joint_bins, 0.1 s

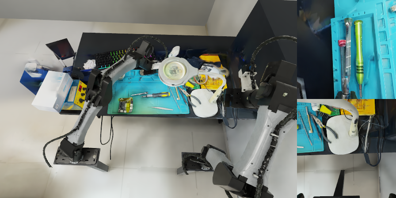R joints -22 63 91 -92 -9 -19, 190 -358 298, 46 -1 -89, -2 -100 0, 93. L joints -32 150 135 -42 19 59, 507 -66 43, 27 -54 -79, -94 1 -33, 11. Camera -118 -35 849, 47 1 -88, 4 -100 1

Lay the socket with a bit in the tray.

128 128 128 128 128 128 255 128 128 128 128 128 128 16
